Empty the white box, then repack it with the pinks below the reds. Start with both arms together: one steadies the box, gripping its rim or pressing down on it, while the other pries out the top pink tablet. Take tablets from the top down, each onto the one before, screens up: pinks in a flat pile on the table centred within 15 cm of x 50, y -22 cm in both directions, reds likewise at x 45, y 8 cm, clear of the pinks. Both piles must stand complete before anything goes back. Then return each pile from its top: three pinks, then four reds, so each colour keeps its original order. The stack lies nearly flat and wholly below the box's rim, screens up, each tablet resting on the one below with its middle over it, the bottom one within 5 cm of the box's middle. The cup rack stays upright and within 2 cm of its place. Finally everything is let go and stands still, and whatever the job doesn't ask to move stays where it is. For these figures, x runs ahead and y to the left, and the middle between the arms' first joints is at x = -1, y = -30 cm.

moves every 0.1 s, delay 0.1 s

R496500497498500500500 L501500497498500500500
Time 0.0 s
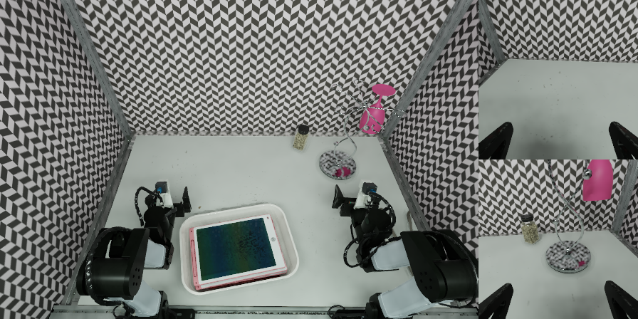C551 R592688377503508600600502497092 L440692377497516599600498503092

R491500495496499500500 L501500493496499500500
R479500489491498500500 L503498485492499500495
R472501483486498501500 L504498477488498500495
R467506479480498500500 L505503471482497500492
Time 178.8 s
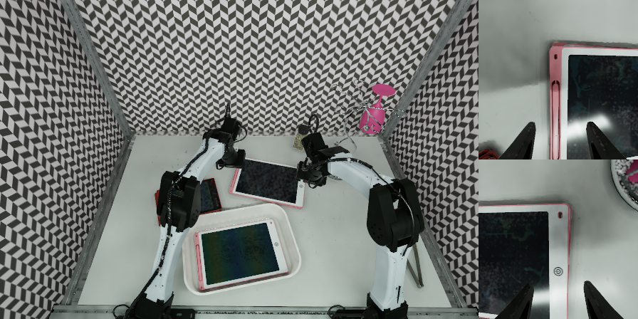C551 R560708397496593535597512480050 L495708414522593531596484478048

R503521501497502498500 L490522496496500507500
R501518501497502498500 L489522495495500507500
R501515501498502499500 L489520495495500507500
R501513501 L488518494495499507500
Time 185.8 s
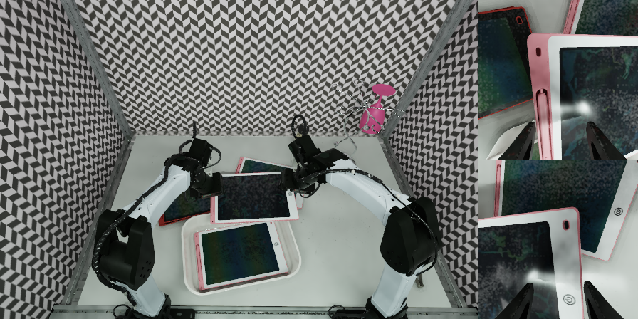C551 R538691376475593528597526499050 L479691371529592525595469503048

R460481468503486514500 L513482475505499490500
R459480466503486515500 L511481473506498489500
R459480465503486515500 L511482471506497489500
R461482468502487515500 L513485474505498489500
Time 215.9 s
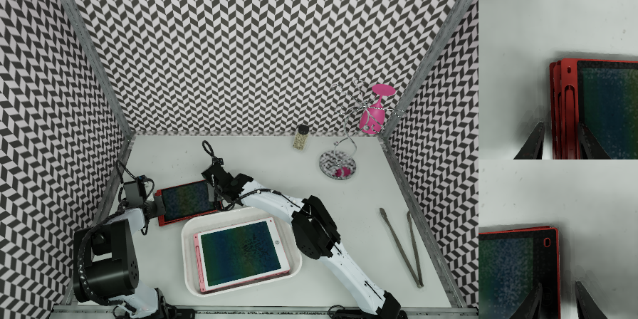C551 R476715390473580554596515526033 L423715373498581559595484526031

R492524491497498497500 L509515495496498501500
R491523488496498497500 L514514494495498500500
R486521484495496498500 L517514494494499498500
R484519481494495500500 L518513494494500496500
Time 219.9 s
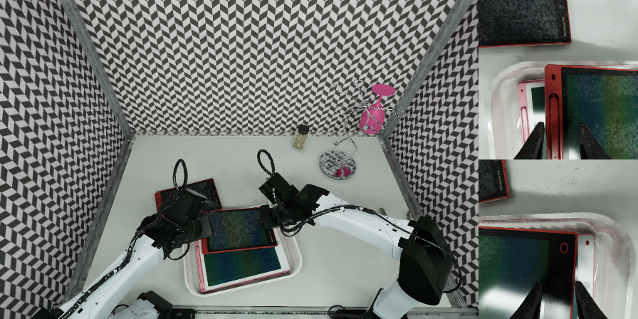C551 R520695347473592527595521522033 L472689338520587544594470517031

R472491477504496518500 L521510482500498493500
R469500485505497517500 L520517491502496494500
R469499489504497517500 L520514496502498493500
R467500494505498517500 L519512504504497493500
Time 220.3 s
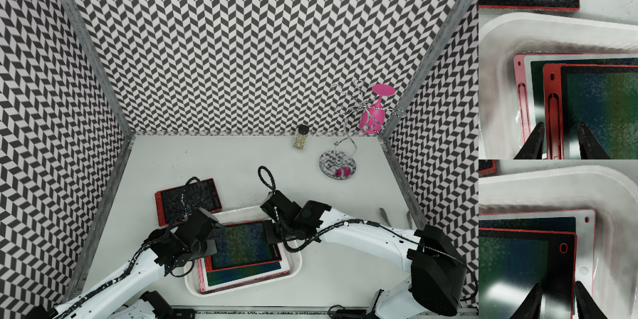C551 R522701338475593527595519524033 L475697328517590540595474518031

R466499501505498517500 L519508513506497492500
R467504501504498516500 L520509514507498492500
R467504500503497515500 L521507515507499492500
R468502500503497515500 L521501516508499491500
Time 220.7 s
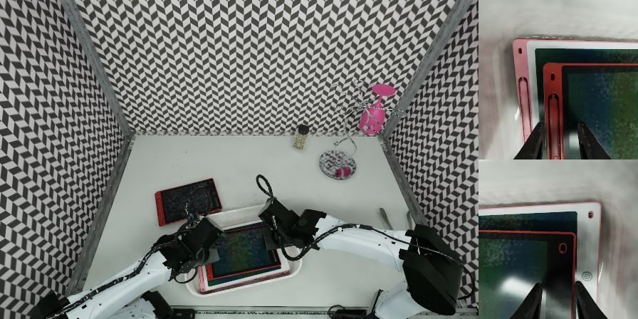C551 R522707338476592530596518524033 L474705327513592538595478520031

R468498500503497515500 L522497517508499491500
R468496499502497515500 L522495516508499490500
R468495498502497515500 L522494516508500490500
R468495497502497515500 L523493515508500490500
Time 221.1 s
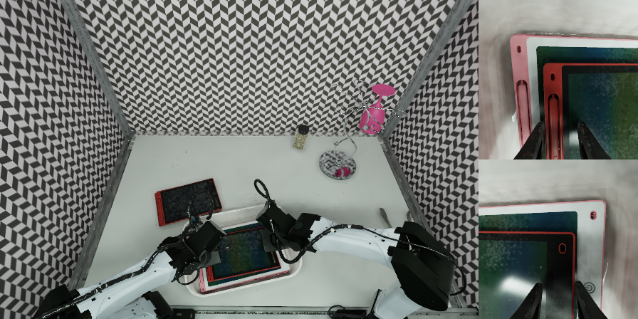C551 R521711339477592531596516524033 L474710327511592538596480521031

R469493496501497516500 L523491515508500490500
R469494496500497515500 L523491515508500490500
R469495495500497515500 L523491515508500489500
R469494495500497515500 L523489515508500489500
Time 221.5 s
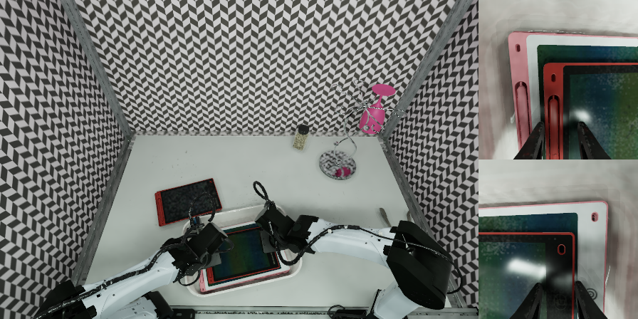C551 R521713339478592533596515524033 L474712327510592538596481521031

R470494494499496515500 L524487515508500489500
R470493493499496515500 L524486515508501489500
R471493493498496515500 L524486515507501488500
R471493493498496515500 L524486515507501488500
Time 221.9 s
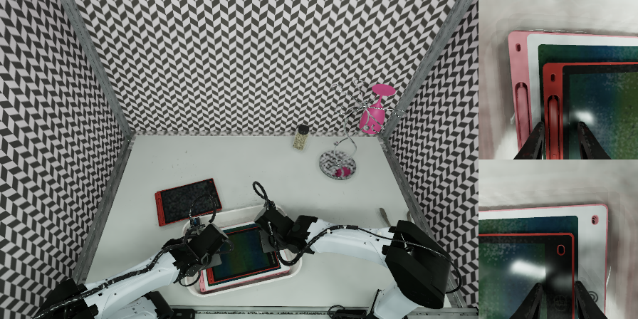C551 R521713340478591534596514523033 L474713327509592538596482522031

R471493492498496515500 L524486515507501488500
R471493492498496515500 L524486515507501488500
R471493492498496515500 L524486515507501488500
R474494493498496514500 L520487514507500489500
R478495494498497513500 L516488512506500491500
R488497495498498510500 L507491509505500494500
R498500496498499507500 L497494505504499497500
R507495497498500504500 L489491502502498500500
R516491498498501501500 L481489498501498503500
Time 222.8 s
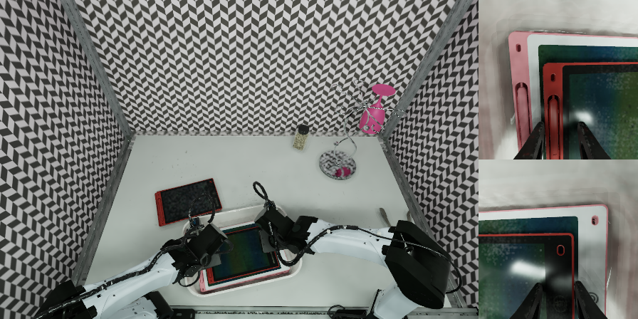C551 R521713340477591535596515523033 L474712327510592539596480522031

R518476497 L479478496499499506500
R519463496498501499500 L478467493498499507500
R510451500499500501500 L479456499499499506500
R500444505 L476454502499499506500
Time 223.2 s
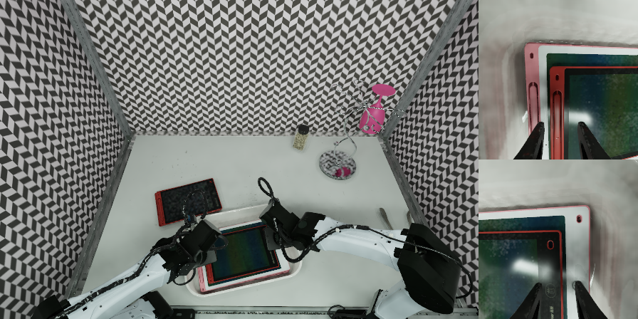C551 R524707340478591534596515523033 L471705328511591541595478522031

R491455513501500503500 L467465508500499506500
R486468517501500503500 L462477513500500507500
R490486513 L467488509499501506500
R487499517499501501500 L470493512500503505500
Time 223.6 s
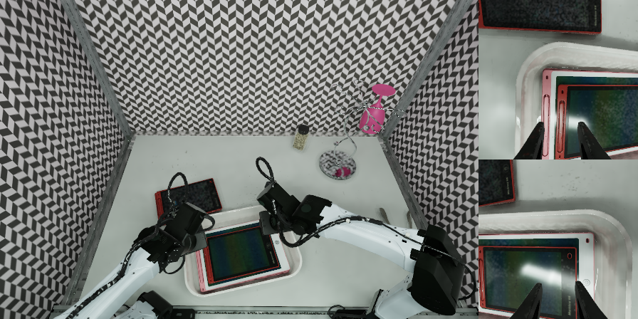C551 R518692346473589538595519523033 L463693333508589544594478527031

R482501521500501502500 L471495518502504504500
R475498528502501504500 L468496524504502503500
R471495532504501506500 L470496529506503502500
R470494534505501507500 L472496531507504502500
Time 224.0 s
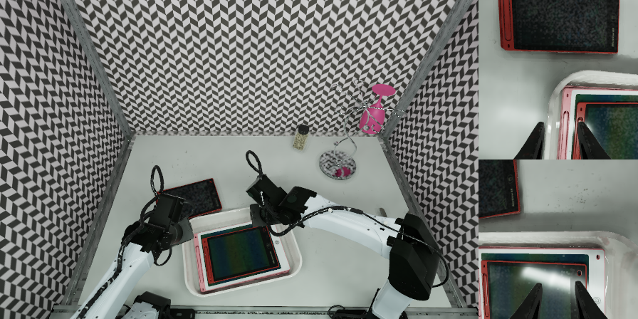C551 R511694353474589538596518523033 L453693339505589545593480529031

R469493534506501507500 L472496532508504501500
R468493535506501508500 L472496533508504501500
R468492536506501508500 L472495534508504501500
R470492537506501507500 L472494535508504501500
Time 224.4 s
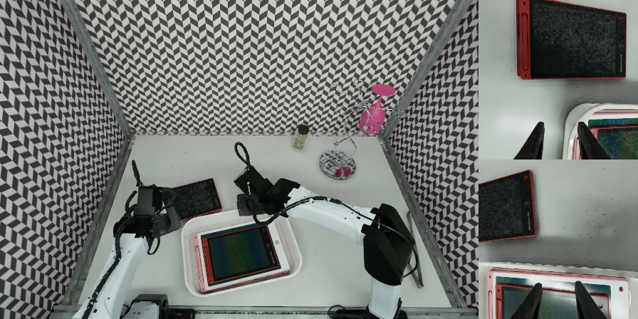C551 R501694362470586541595521523033 L443694348505587549593478530031

R470492538506501507500 L471491537509503501500
R470493537506501507500 L470487539511502501500
R470493536506502507500 L470487538511502501500
R470497536506502506500 L470491538510502502500
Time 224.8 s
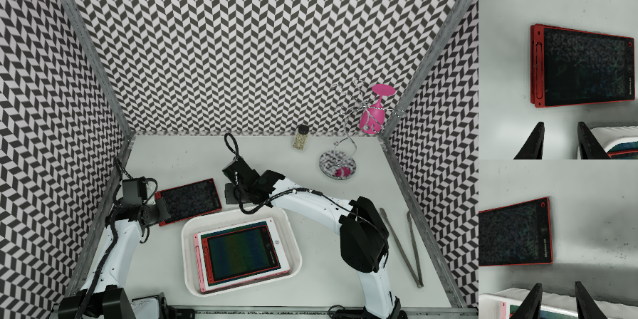C551 R490694373466582546594525524033 L433695358505585553592476529031

R471500536506502505500 L470495537510502503500
R478502531505502504500 L475496532508501503500
R484514525504501500500 L479505527506501505500
R489521521503501497500 L482510524505501506500
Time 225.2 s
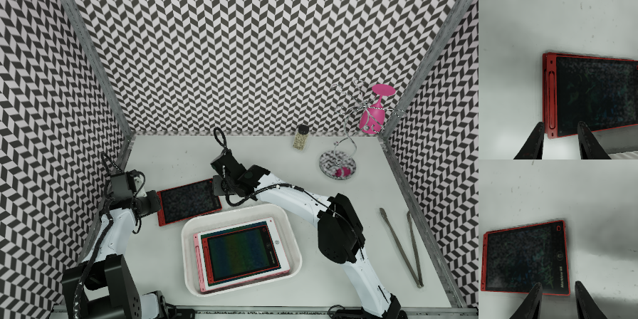C551 R480696382463579550593528525033 L425698367505582557592475529031

R492521517502501496500 L485512519503501506500
R497523511501500495500 L487515513502500507500
R502520505501500494500 L490516507500500507500
R503517504501500495500 L492517502499499507500
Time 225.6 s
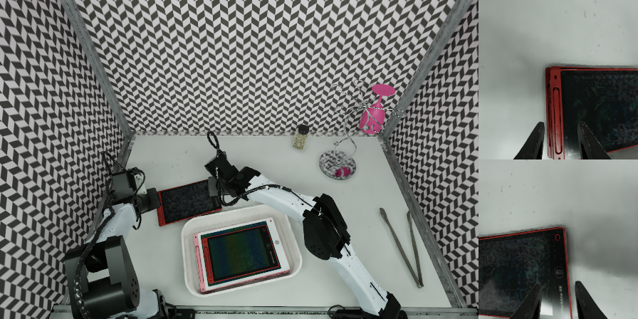C551 R477705387467579551594523525033 L423702372503580559594477526031

R502513504501501496500 L493518500498499507500
R501511503501500497500 L493516499498499506500
R500508502 L494512499498499505500
R500506501501500498500 L495511499498499505500
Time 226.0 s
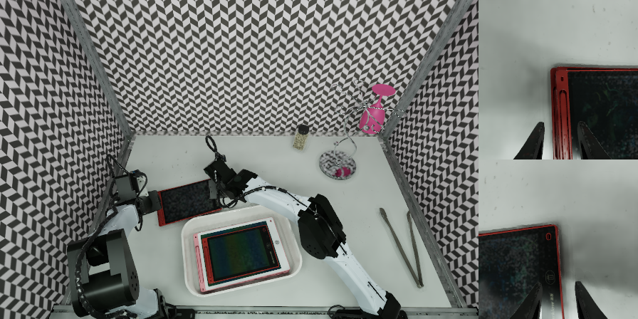C551 R478710388471581551595519525033 L422707373500581559595481526031

R499507501501500498500 L496511498497499505500
R499508501501500498500 L496513498497499505500
R499509500500500497500 L496514497497499504500
R500506501 L495511496497499504500
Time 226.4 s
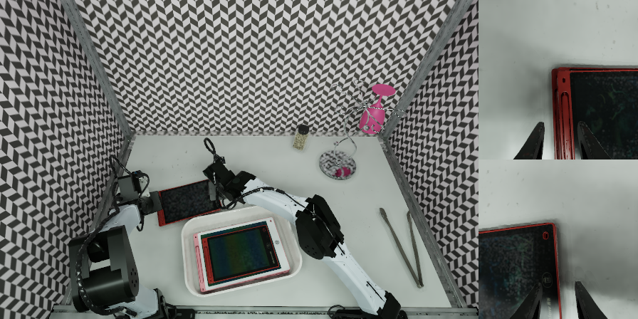C551 R478713388473581552596516525033 L422709373498581558595483526031

R500502501 L496508496497499503500
L496505497498499503500
L496505497498499503500
L496505497498499503500
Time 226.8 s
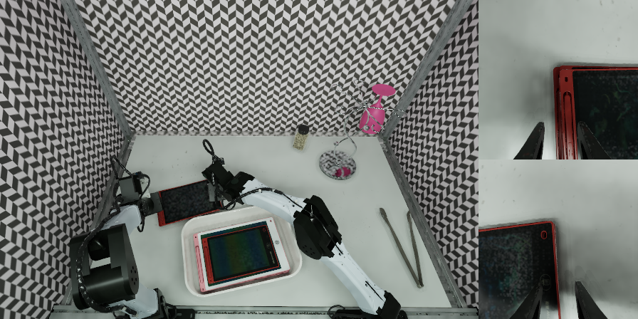C551 R478714388474582551596515525033 L421710373498581558595484526031

L497505496497499503500
L497506496497499502500
L497506496497499502500
L496506496497499502500
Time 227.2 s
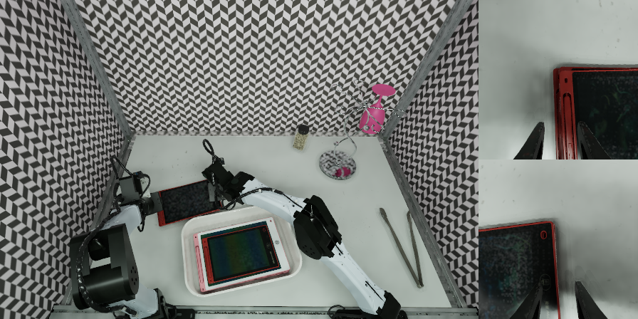C551 R478714388474582551596515525033 L421710373497581558595484526031

L496505496497499502500
L496505496497499502500
L496505496498499502500
L496505496498499502500
L496505496498499502500
L497505496497499502500
L497505496497499502500
L497505496497499502500
L497505496497499502500
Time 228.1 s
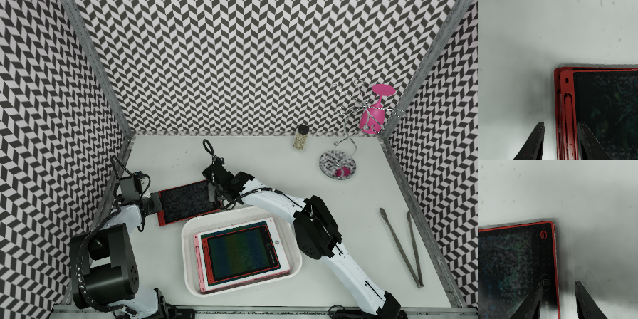C551 R478714388474582551596515525033 L421710373497581558595485526031

L498504496
L498504496
L498504496
L498504496
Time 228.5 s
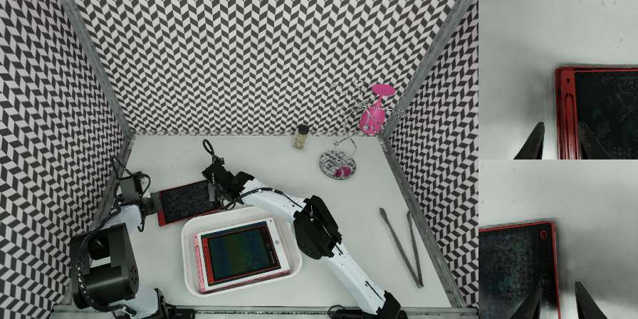C551 R478714388474582551596515525033 L421710373496581558595485527031

L498504496
L499504496
L499504496
L500503497
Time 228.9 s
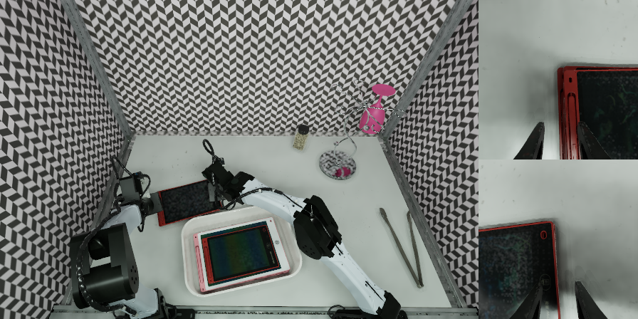C551 R478714388474582551596515525033 L420711373495582557595487527031

L501502498
L501502498
R499499500500498500500 L503502496499499499500
R499499500500497500500 L505501494499498499500
R498500500499495500500 L507502491498496499500
R497501501499494500500 L509501490499494499500
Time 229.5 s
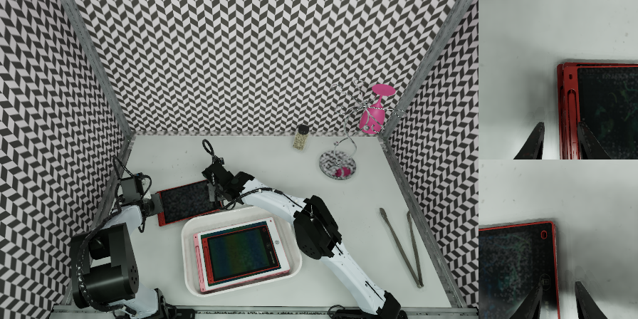C551 R478714388474582551596514526033 L421712372495583556595487527031

R497505500498494501500 L507501491500493499500
R496511499498494500500 L504501493501493499500
R497519499498496500500 L500504497502494499500
R498526500498497500500 L498505501503495500500
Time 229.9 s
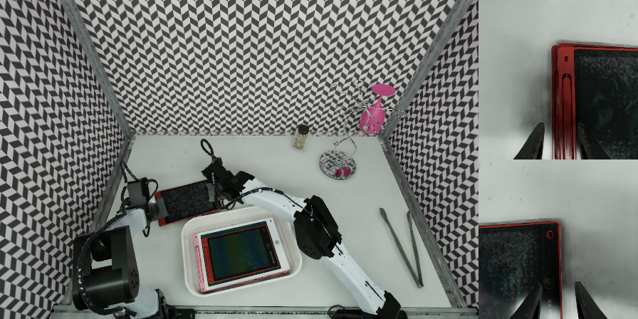C551 R477713388472582551594513531033 L425715368494585553595488530031

R498531499498498499500 L499506504503496500500
R499534498497499498500 L500508505503497500500
R497531496497499498500 L503508504502498499500
R495526496498499499500 L505510502
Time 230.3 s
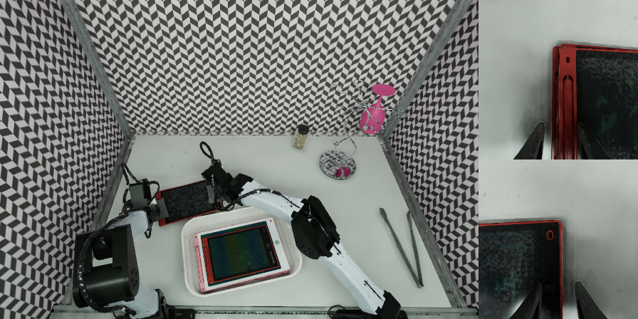C551 R476716388472581551594513532033 L424716370493583555594488531031

R493525494497499499500 L510509500499498498500
R490524491496498498500 L514509500498499497500
R485522486495497499500 L517508499498500496500
R482520482495496500500 L518507499498501495500
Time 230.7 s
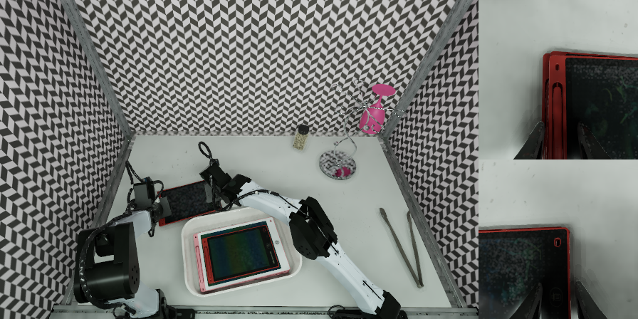C551 R473716390470579553594514532033 L427716372492581558594488531031

R479517477494494503500 L521505500499503492500
R472513473493492507500 L526504502500506489500
R468509470492490510500 L529501502501508486500
R464505467491488513500 L532499502501509484500
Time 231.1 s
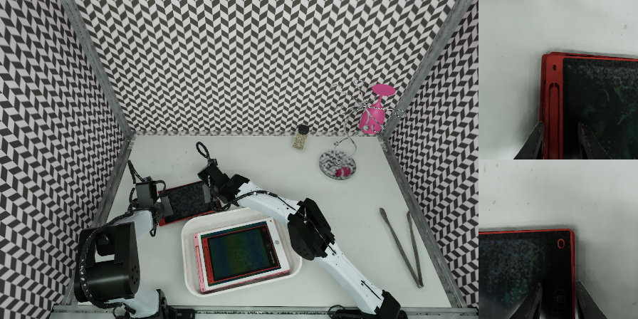C551 R472716390470579553594513532033 L427716372491581558594488532031

R466495468490488515500 L531492502502509481500
R467484468489488517500 L530486502502509478500
R472472471486488518500 L531476502501509476500
R477460474484488519500 L532467504501509476500
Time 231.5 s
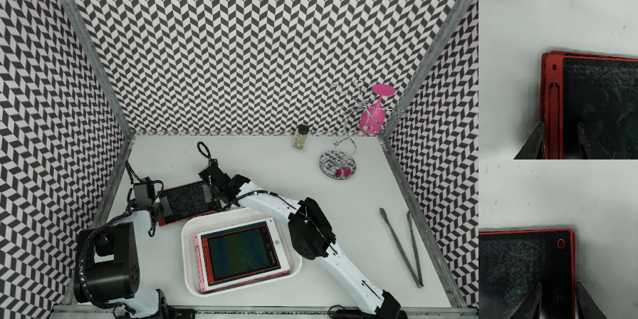C551 R472716390468579552593516533033 L427716372495582557593484532031

R485451479484489519500 L538459511501509478500
R491442485484490519500 L543453517502509480500
R499437489487490519500 L550452520501509482500
R505435492488490518500 L557453520500509483500
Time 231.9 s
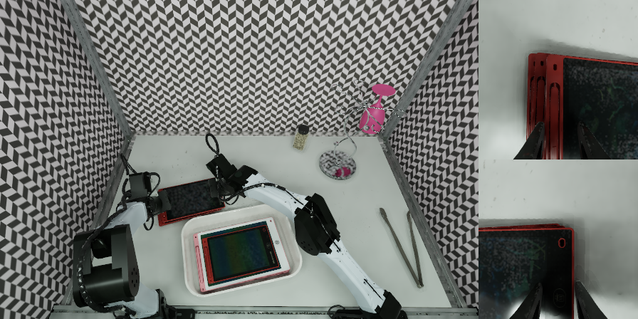C551 R477713390464584541592525531033 L431709374505584554592475531031

R511435492490490516500 L563453520499509484500
R513437492491490514500 L565455519498509485500
R512441486493490513500 L563460512497508487500
R510443479494489513500 L559465504496506488500
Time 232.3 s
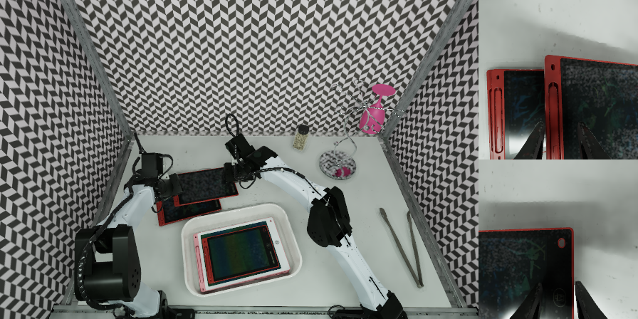C551 R490702396462586535592530525033 L444696381513584553592470525031

R504449462495489513500 L552473488496505490500
R499456451496489513500 L546479477496504491500
R492466442497489513500 L539485466498504492500
R485470444500490514500 L534483460501503492500
